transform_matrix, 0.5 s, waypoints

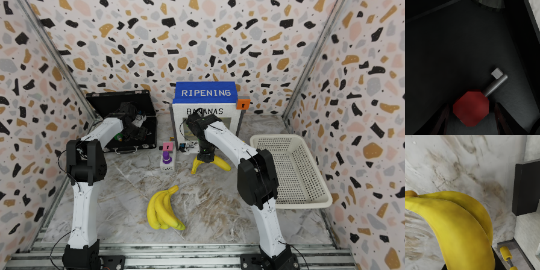R 384 -95 102, 11 -9 -99, 98 -17 13, 32. L 576 257 20, 40 -11 -91, -26 -97 1, 56. Camera -60 -57 795, 64 -2 -77, -1 -100 1
right matrix: 0.176 0.978 0.113 0.384 0.982 -0.167 -0.089 -0.095 -0.068 0.127 -0.990 0.102; gripper: 0.032
left matrix: 0.882 -0.257 0.395 0.576 -0.230 -0.966 -0.114 0.257 0.411 0.010 -0.911 0.020; gripper: 0.056

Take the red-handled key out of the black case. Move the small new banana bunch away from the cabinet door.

right matrix: 0.372 0.919 0.133 0.306 0.928 -0.363 -0.088 -0.104 -0.033 0.156 -0.987 0.118; gripper: 0.000
left matrix: 0.877 -0.258 0.404 0.579 -0.233 -0.966 -0.110 0.256 0.419 0.002 -0.908 0.020
